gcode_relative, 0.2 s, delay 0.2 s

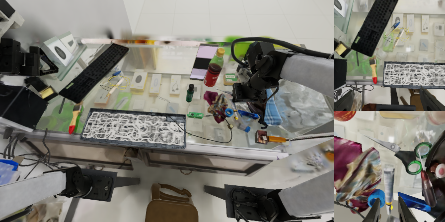R 370 -252 62, 16 2 -99, 13 -99 0, 24. L 269 361 308, 47 3 -88, 2 -100 -2, 92. Camera 50 -9 555, 45 8 -89, 10 -99 -4

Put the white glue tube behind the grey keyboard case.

T1 G91 G1 X-0.6 Y-0.1 Z-10.5 A0.0 B0.0 C0.0 S23.5
